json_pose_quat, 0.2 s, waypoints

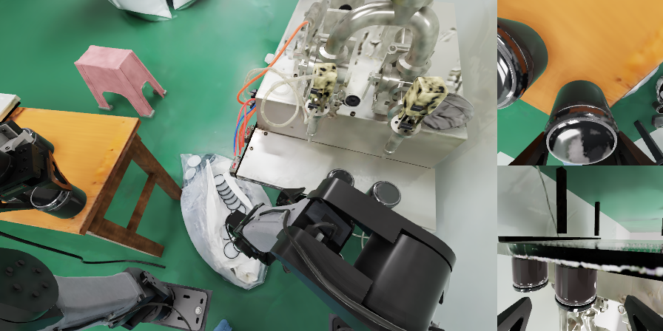R 262 -88 28, 73 -59 -33, 63 78 -1, 91. L 147 416 219, 2 0 -100, 61 -79 1, 62. Camera 51 -1 582, 47 15 -87, 16 -98 -8
{"right": {"position": [0.262, -0.088, 0.028], "rotation": [0.544, 0.267, 0.771, -0.196], "gripper": 0.091}, "left": {"position": [0.147, 0.416, 0.219], "rotation": [0.001, 0.947, 0.322, 0.009], "gripper": 0.062}}

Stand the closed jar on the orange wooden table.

{"right": {"position": [0.263, -0.088, 0.028], "rotation": [0.544, 0.268, 0.770, -0.195], "gripper": 0.092}, "left": {"position": [0.152, 0.424, 0.217], "rotation": [-0.004, 0.949, 0.314, 0.017], "gripper": 0.046}}
